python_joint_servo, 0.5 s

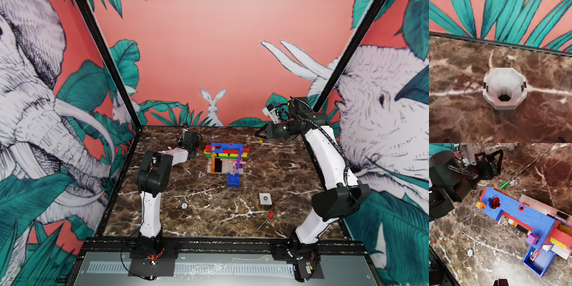R joints 9 99 112 -69 -41 4, 377 -132 329, 32 71 -62, 42 -70 -58, 0. L joints -17 120 76 12 -26 -15, 555 211 93, 85 20 -50, 22 -97 0, 75. Camera -129 56 874, 64 -1 -77, 1 -100 1
right.servo_j([0.165, 1.732, 1.960, -1.203, -0.713, 0.066])
right.gripper.move(0.000)
left.servo_j([-0.290, 2.096, 1.319, 0.212, -0.456, -0.263])
left.gripper.move(0.075)

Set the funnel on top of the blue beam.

left.servo_j([-0.252, 2.301, 1.532, 0.219, -0.430, -0.248])
left.gripper.move(0.076)
